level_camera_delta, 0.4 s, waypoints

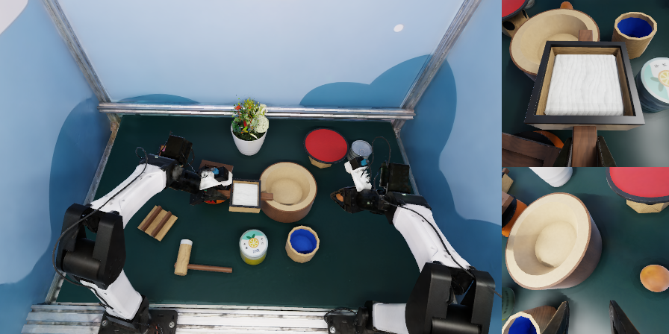R 271 765 420, -49 70 52, 87 34 37, 37. L -78 758 418, 77 64 3, -3 8 -100, 20. Camera 901, 1 83 56, 100 -1 0

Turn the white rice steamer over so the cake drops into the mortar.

R462456490506510537499 L508485468489518492480
